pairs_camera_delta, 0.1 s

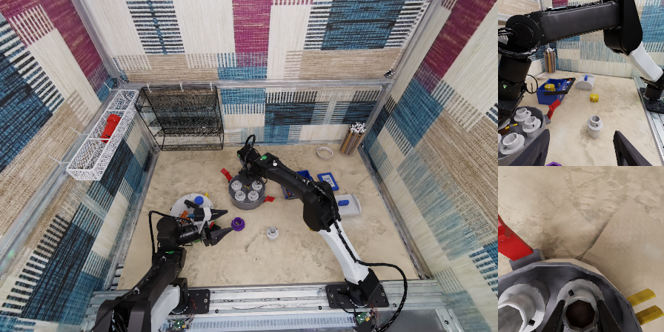R -7 54 1003, -23 23 95, 86 -40 31, 30. L -76 186 734, 94 -27 20, 34 73 -60, 63. Camera 882, -1 -63 -78

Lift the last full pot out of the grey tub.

R: position x=-1 y=-20 z=-23 rotation rx=+2.2 ry=-1.4 rz=+1.1 grip=-15 | L: grip=+1
